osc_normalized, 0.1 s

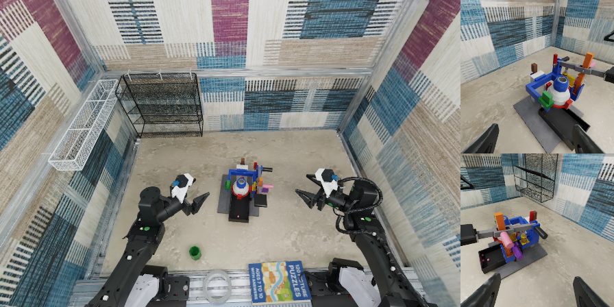R 280 -213 224, 66 72 -21, 74 -67 0, 73. L 279 159 225, 66 -73 -21, -74 -67 -1, 73. Camera -112 48 915, 62 0 -79, -3 -100 -2

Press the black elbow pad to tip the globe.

done
